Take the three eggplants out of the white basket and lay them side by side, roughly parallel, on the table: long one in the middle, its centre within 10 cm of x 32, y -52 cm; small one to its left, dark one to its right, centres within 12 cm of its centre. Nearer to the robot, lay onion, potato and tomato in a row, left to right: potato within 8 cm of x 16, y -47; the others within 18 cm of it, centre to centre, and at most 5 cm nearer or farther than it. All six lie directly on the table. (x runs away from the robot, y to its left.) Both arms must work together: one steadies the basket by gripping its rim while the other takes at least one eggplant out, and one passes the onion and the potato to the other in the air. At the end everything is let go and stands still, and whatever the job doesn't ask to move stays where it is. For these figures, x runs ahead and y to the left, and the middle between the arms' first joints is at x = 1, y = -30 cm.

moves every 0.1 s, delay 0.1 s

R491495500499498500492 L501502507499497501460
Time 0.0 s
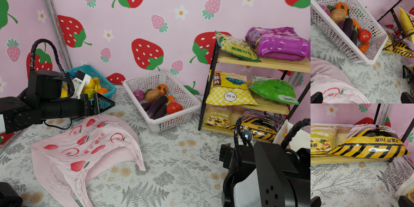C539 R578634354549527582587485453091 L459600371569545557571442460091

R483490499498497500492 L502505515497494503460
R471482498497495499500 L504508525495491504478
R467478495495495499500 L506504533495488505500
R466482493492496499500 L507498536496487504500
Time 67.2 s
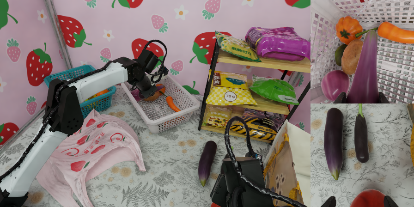C539 R551627314520575564588516455056 L494624428521577560558540429036

L504472502506498495490
L504472502506498495490
L504471502506498495490
L504472503506499495490
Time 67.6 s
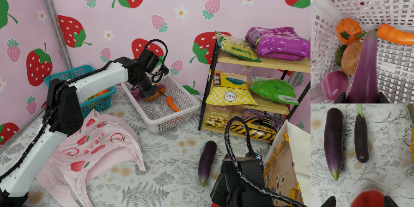C539 R551627314520575564588516455056 L494624428521577561559540430036

L504475502506499496490
L504482502504500497490
L503493500
L503502499
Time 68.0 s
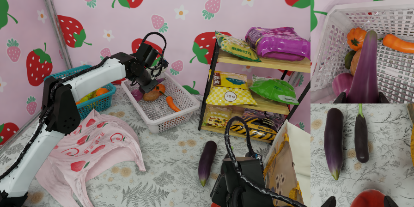C539 R551627315519574564588516455056 L495616429523572565562541433036

L502505499
L501505500
L501505500
L500505500
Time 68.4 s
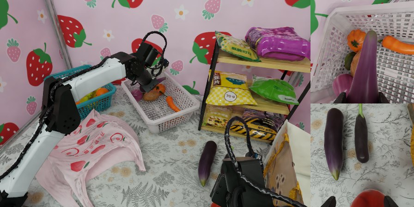C539 R551627315519574564588516455056 L495615428524572565562541433036

L500507500
L499507500
L500507500
L500507500
L500508500
L499510499
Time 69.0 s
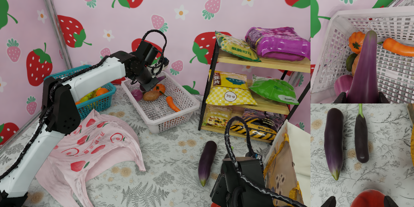C539 R551627315519574564588516455056 L496614429524571566562541433036

L499511499
L499510499
L499509499
L499505499
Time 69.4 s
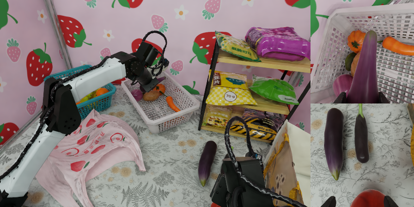C539 R551627315519574564588516455056 L496615429524572565562541433036

L499503499
L499503499
L503503490498499500490
L506503481498498500490
L512497468497496499490
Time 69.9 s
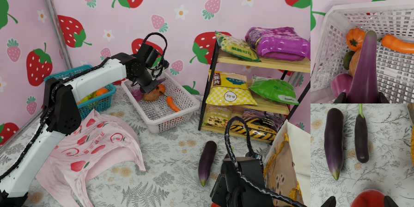C539 R551627315519574564588516455056 L495618428522574564561541432036

L515484460498494497490
L516464459500493494490
L512457459501491494490
L507457460500490494490
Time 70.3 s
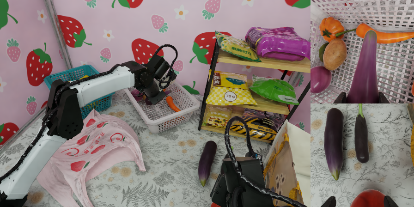C539 R551627315519574564588516455056 L502624415520579558561537430036

L505460459500489495490
L501463472501491495490
L502463471501490495490
L503463469501490494490
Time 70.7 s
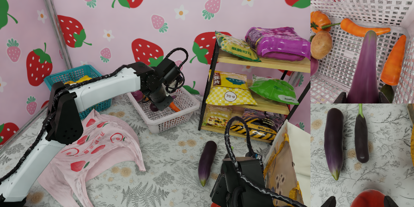C539 R551627315519574564588516455056 L507622402517581556564534431036

L506464464501489494490
L503470471501491496490
L504475469500492496490
L503483469499491497490
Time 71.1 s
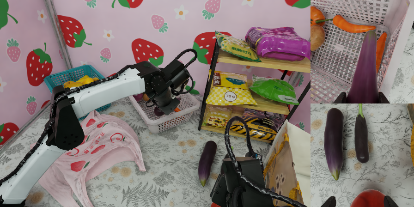C539 R551627315519574564588516455056 L511617391517581555569530434036

L504493464498490498490
L501492475499491498490
L504500472498491499490
L504507471498490500490
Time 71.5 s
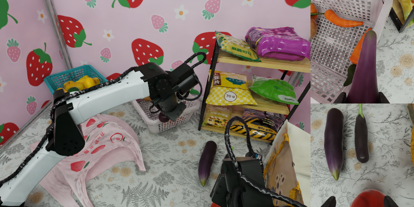C539 R551627315519574564588516455056 L515616381517583554573526437036

L506512467497490500490
L502511475498491501490
L504513475498492500490
L504515476498490500490
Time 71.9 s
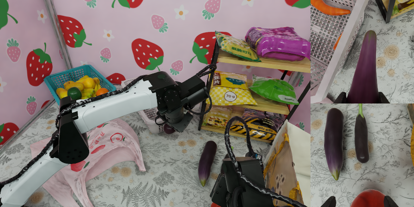C539 R551627315519574564588516455056 L519620370515585551577522440036

L506519472497490500490
L502517480498491501490
L501521478498492501490
L501521478498491500490
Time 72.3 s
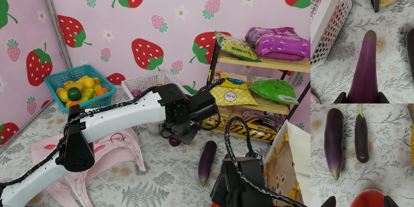C539 R551627315519574564588516455056 L522626362513587548581519444036

L504526476497491499490
L506514482498492498490
L506521486498493498490
L502527490498493499490
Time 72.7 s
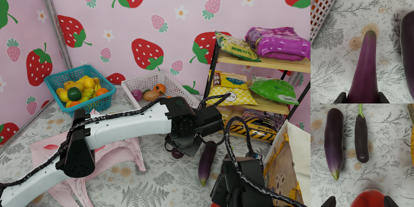C539 R551627315519574564588516455056 L524633355511588546584517448036

L499528491497494500490
L502521491498495499490
L506510492499496496490
L504508494499497498490
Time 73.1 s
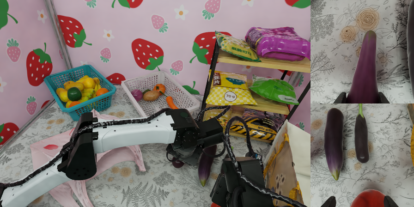C539 R551627315519574564588516455056 L524642353508589544586516452036

L500512496
L498511498
L498512498
L496513498
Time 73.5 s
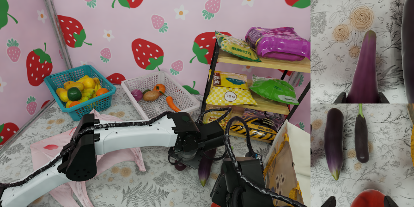C539 R551627315519574564588516455056 L525645352509590543587514453036

L498510499
L498509499
L498506499
L497504499
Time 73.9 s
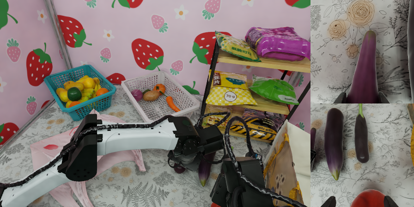C539 R551627315519574564588516455056 L525648352508590543587515453036

L497501499
L497499499
L497499499
L496500499
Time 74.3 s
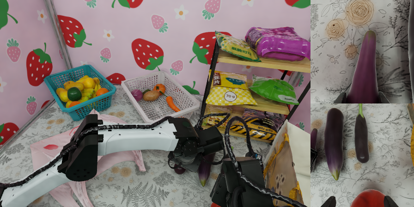C539 R551627315519574564588516455056 L526649352509590543587514453036

L496499499
L496500499
L496499499
L496499499
L496500499
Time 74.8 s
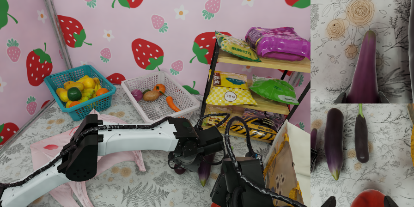C539 R551627315519574564588516455056 L526649352509590544588514454036

L497500499
L497500499
L497500499
L497500499500500501514
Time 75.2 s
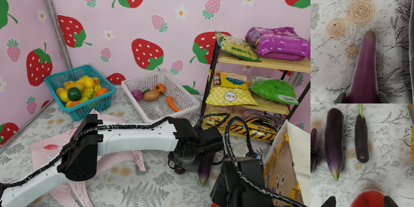C539 R551627315519574564588516455056 L525649352509590544588514454036

L498499499500500501513
L499499499500500500509
L505494501
L507493502501500496500
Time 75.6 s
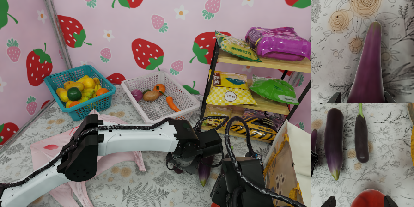C539 R551627315519574564588516455056 L523651351505590543587517454048

L507494502501500496500
L507484500501500497500
L507475499501500497500
L506455499503502497500
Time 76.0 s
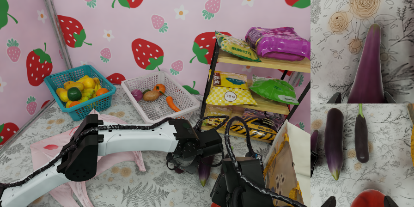C539 R551627315519574564588516455056 L524648351506590543587516454048

L501447500504504499500
L489449515508507501500
L481453531511511503500
L475467541512511505500
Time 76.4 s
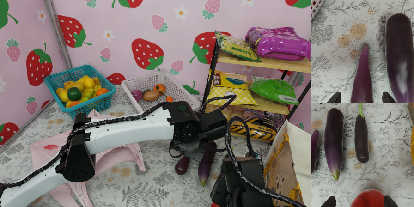C539 R551627315519574564588516455056 L526631351514588546586512451048

L483463550513511499500
L488463553514510496500
L496472538511508496500
L498477536511509496500
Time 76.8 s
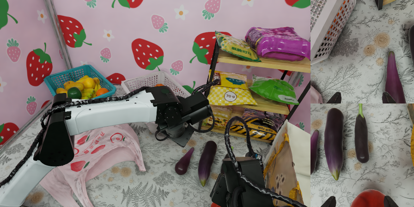C539 R551627315519574564588516455056 L518624363516585551581519444048

L496481539510509497500
L489482544511510497500
L494479538509507496500
L494478539509507495500
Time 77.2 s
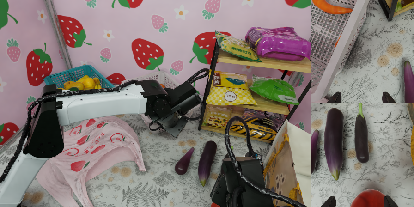C539 R551627315519574564588516455056 L513622373519581555576523440048

L497480539509509494500
L493484542509510495500
L496485534507508495500
L496485538508508495500
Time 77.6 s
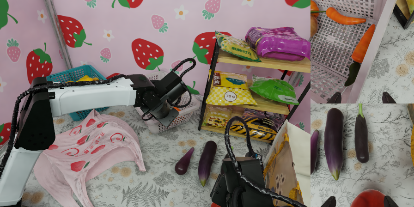C539 R551627315519574564588516455056 L509620383522578558573526437048

L496486538508510495500
L492489542508511495500
L495487534508508495500
L495487536508508495500
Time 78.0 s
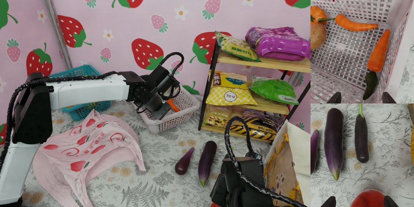C539 R551627315519574564588516455056 L504621394525577559569528434048

L496488537509509495500
L493490542509510495500
L495490534508508495500
L493492536508508495500
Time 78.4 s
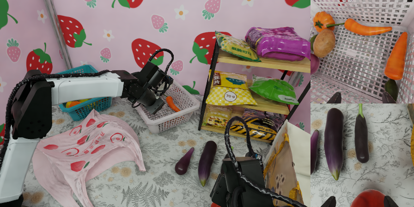C539 R551627315519574564588516455056 L499623403529575560566531431048

L495496536508509496500
L492500541508510496500
L496499534507508497500
L495507534506507498500
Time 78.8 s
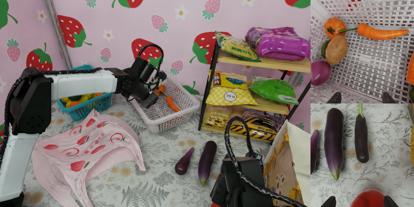C539 R551627315519574564588516455056 L494622413533571562563533429048

L498514530505508499500
L499518530504508499500
L499517528504507499500
L498512528504506498500
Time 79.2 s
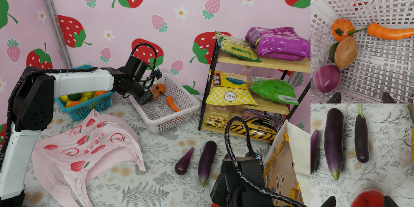C539 R551627315519574564588516455056 L491625420534571562559535427048

L502505523505505497500
L505501521505505497500
L506500520505505497500
L505501520504504497500
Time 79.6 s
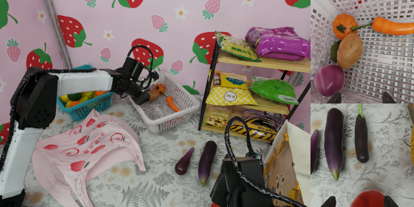C539 R551627315519574564588516455056 L488628423535571561557536426048

L503502521504503497500
L502503521504503497500
L501504521504503498500
L502504519504503498500
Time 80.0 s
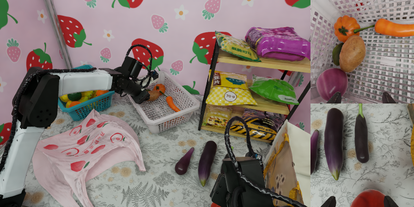C539 R551627315519574564588516455056 L488628426537570561556536425048

L502504516504502498500
L503504513503502498500
L503505513503502498500
L504505512503502498500
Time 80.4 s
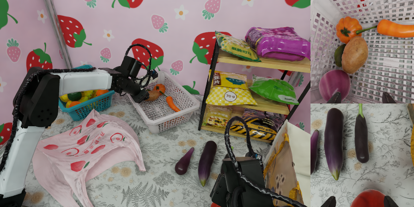C539 R551627315519574564588516455056 L488628427537570561555536425048

L503505512503502498500
L502505511
L501505507
L500503503
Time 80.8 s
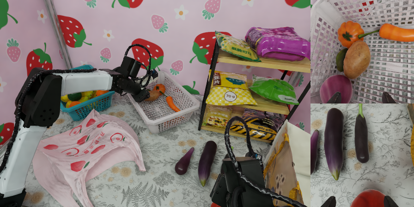C539 R551627315519574564588516455056 L489628430539568562555537425048

hold
L500498499
hold
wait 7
L501503505499499500524
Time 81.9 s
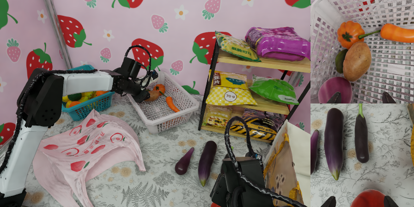C539 R551627315519574564588516455056 L489629430540568562554537425048

L501508511498498500524
L505519521498498501512
L505531526497497501500
L505534523496498501500
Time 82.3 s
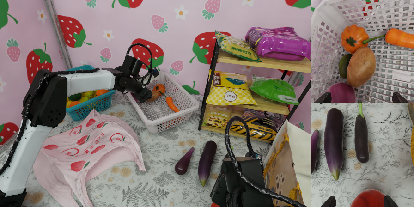C539 R551627315519574564588516455056 L490630435539567563555538426071

L505532518496498501500
L507524514497499500500
L510516513
L509515510
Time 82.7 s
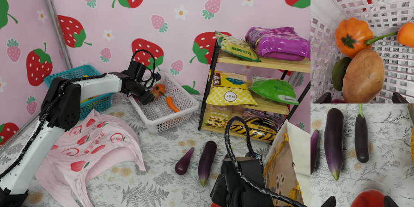C539 R551627315519574564588516455056 L492639442537569562556537425071

L507515508
L504514505
L504513504
L504512504
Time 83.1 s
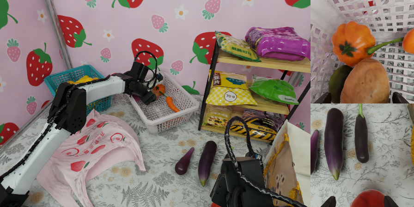C539 R551627315519574564588516455056 L494642445537569562556537426071

L504511505
L504513504
L503514504
L502511502
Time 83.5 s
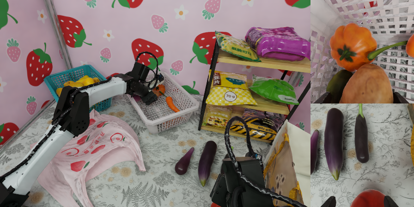C539 R551627315519574564588516455056 L495644447537569562556537426071

L501509500
L500507499
L501505499
L501505499
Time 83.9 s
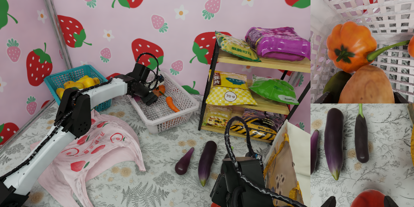C539 R551627315519574564588516455056 L495645447537569562556537425071

L501505499
L501505499
L500505500
L500505500
L500505500
L500505500
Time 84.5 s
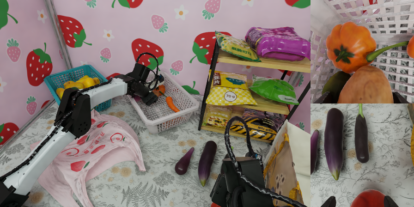C539 R551627315519574564588516455056 L496645447538569561556536425071

L500505500
L500505500
R497498505502497500533 L500502500500500500473
R493496510504495500533 L500499500500500500473
R485492522508489499518 L499500499500500500486
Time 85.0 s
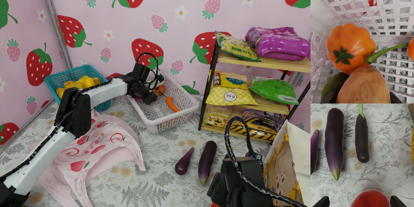C539 R551627315519574565588517455080 L496645447538569562557535425058

R479489531511485498500 L499499499500500501489
R474487538513481498500 L500498500500500500489
R472485541515480498500 L500497501500500500489
R479486532513485498500 L500496501
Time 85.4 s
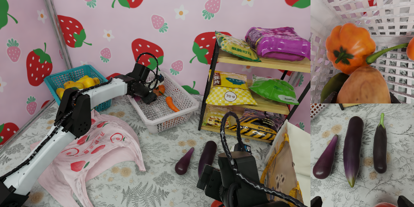C539 R545625322510568572593519469089 L496645448538569562557535426056

R478484533514484498500 L500496500
R476481536516482498500 L499496499
R480485529513486499500 L499496499
R478484531514484498500 L499495499
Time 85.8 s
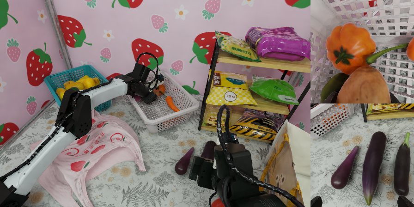C539 R539622331499560580597520487089 L496645448538569562557535426056

R475480535516483499500 L499495499
R480483529514486499500 L499495499
R478482531515484499500 L499485500502500500490
R477478533517483499500 L500476501504500498490
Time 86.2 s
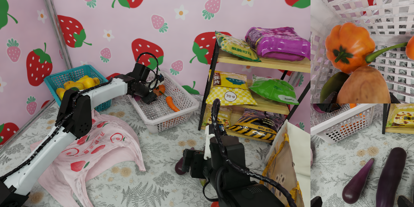C539 R533621340488554583598519502089 L496645448538569561557535425056

R481478528515486499500 L499476501504500498490
R481478527515486499500 L500461500506500497490
R481475527516486499500 L500446501507500496490
R480471530518485500500 L500433501509500495490
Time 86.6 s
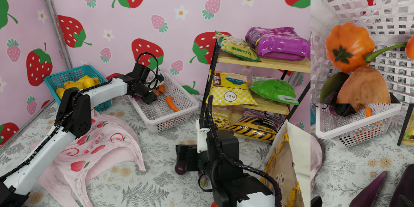C539 R527620347477548585597518516089 L496645447538569561557535425056

R479470531518485500500 L501421495511500493490
R485469524516488500500 L502424496511500493490
R484464526518488500500 L503420492512499492490
R483464528518487500500 L507420490514499492490
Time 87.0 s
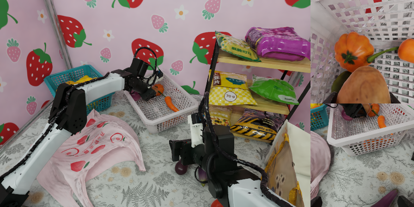C539 R522619353467542584594516530089 L495636445539568562557535426056

R478466534519484500500 L507433478504500491490
R474465538521481500500 L509437470495500490490
R477464534521483500500 L512443461488501489490
R480464528520485500500 L512449453482502489490
